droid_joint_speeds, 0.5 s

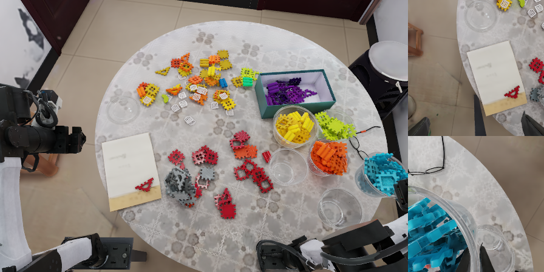R joints -65 84 81 -70 -9 15, 157 -580 214, 27 -20 -94, -95 -22 -23, 8. L joints 11 77 98 -85 7 10, 272 346 314, 45 -2 -89, -1 -100 2, 92. Camera -17 -10 927, 44 -2 -90, 1 -100 2

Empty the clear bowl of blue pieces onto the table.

[0.31, -0.21, -0.13, -0.09, -0.02, -0.07, 1.00, 0.00, 0.00, 0.00, 0.00, 0.00, 0.00, 0.00]
